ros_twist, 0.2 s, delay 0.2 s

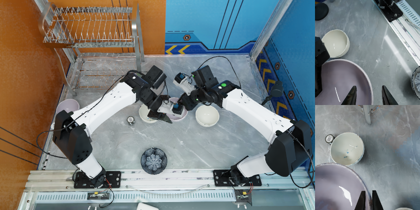R 299 -66 171, 33 51 -80, 74 -66 -12, 10. L 206 -18 193, -19 -62 -76, -88 45 -14, 35. Camera -134 35 862, 51 0 -86, -1 -100 -1

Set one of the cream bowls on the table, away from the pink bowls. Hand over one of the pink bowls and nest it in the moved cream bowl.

right_twist: {linear: {x: -0.002, y: -0.106, z: -0.005}, angular: {x: 0.00, y: 0.01, z: -0.14}}
right_gripper: {position: 0.000}
left_twist: {linear: {x: 0.017, y: 0.166, z: -0.019}, angular: {x: -0.03, y: 0.01, z: 0.76}}
left_gripper: {position: 0.036}
